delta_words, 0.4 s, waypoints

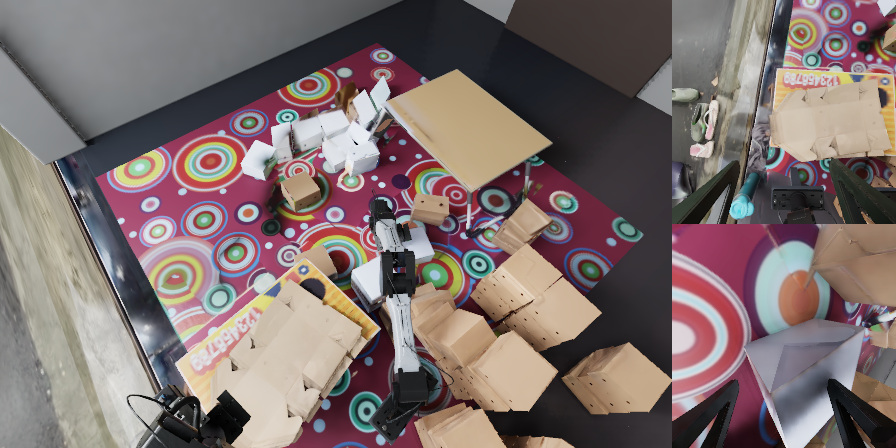R 243 1202 637, 52 84 16, 84 -54 6, 92. L -243 753 11, -36 88 31, 68 2 73, 92. Camera 1260, 0 86 51, 100 0 0

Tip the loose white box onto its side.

R left 42 up 1 tipaway 1 tipleft 3 L right 0
